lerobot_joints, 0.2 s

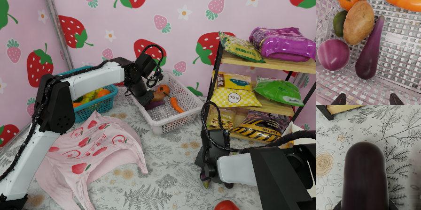R joints 18 87 30 6 14 30, 339 -235 22, 67 -4 -74, -24 -96 -16, 44. L joints -28 139 132 -55 -14 14, 532 69 107, 51 -1 -86, -53 -79 -31, 50. Camera -106 -143 615, 75 18 -63, 23 -97 0
{"right_j1.pos": 18.0, "right_j2.pos": 87.2, "right_j3.pos": 30.3, "right_j4.pos": 6.5, "right_j5.pos": 14.3, "right_j6.pos": 30.4, "right_grip.pos": 49, "left_j1.pos": -28.1, "left_j2.pos": 138.7, "left_j3.pos": 131.9, "left_j4.pos": -54.7, "left_j5.pos": -13.7, "left_j6.pos": 13.8, "left_grip.pos": 55}

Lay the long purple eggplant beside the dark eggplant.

{"right_j1.pos": 18.0, "right_j2.pos": 87.2, "right_j3.pos": 30.3, "right_j4.pos": 6.5, "right_j5.pos": 14.3, "right_j6.pos": 30.4, "right_grip.pos": 37, "left_j1.pos": -28.6, "left_j2.pos": 138.7, "left_j3.pos": 132.7, "left_j4.pos": -54.3, "left_j5.pos": -13.5, "left_j6.pos": 14.2, "left_grip.pos": 55}
